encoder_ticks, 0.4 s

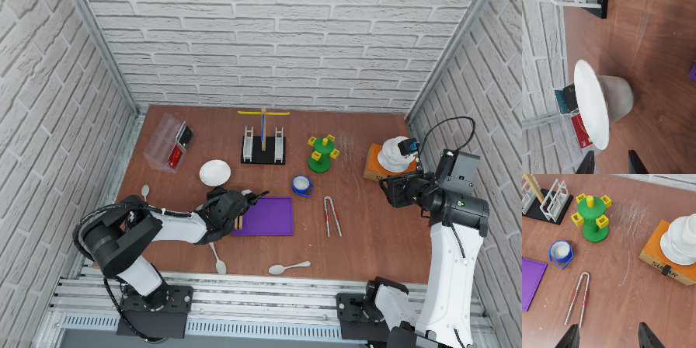R joints -17 54 68 -63 -24 -25, 251 -309 290, 68 21 -70, 29 -96 -1, 45. L joints -45 91 31 15 -49 52, 320 162 77, 85 21 -48, -47 -12 -88, 26. Camera -150 -5 932, 54 3 -84, 4 -100 -1
1854,2665,2825,1328,1775,1763,45,1536,3087,2399,2221,1491,2645,26

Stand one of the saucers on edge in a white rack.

1854,2665,2825,1328,1775,1763,45,1530,3090,2388,2233,1464,2637,26
